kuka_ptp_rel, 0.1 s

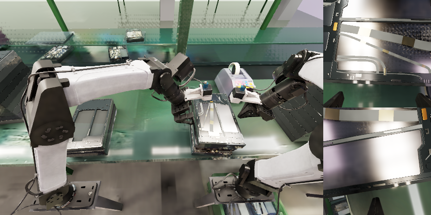R joints -25 83 67 -80 -23 -102, 224 -341 142, 8 40 -91, 97 -24 -2, 0. L joints -54 119 103 -45 22 33, 246 -143 143, -4 -59 -81, -100 6 0, 94. Camera -71 -17 557, 64 -3 -77, -3 -100 1

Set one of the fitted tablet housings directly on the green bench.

R: PTP_REL {A1 0.05, A2 0.05, A3 -0.70, A4 0.70, A5 -0.01, A6 0.05}
L: PTP_REL {A1 -0.03, A2 0.15, A3 -0.42, A4 0.65, A5 -0.02, A6 -0.04}
L: GRIP(94.3)
